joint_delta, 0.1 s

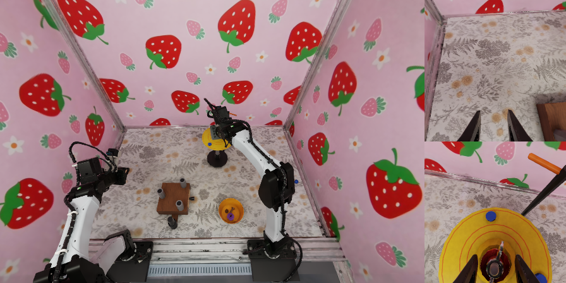R joints 29 111 107 -43 12 12, 480 -91 252, 69 14 -71, 19 -98 0, 44. L joints 18 55 46 -35 17 16, 289 346 204, 74 -7 -66, -10 -100 0, 31. Camera -126 -56 898, 64 0 -77, -1 -100 -1

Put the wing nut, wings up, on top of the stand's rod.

R503478525448499500499 L500500500500500500501
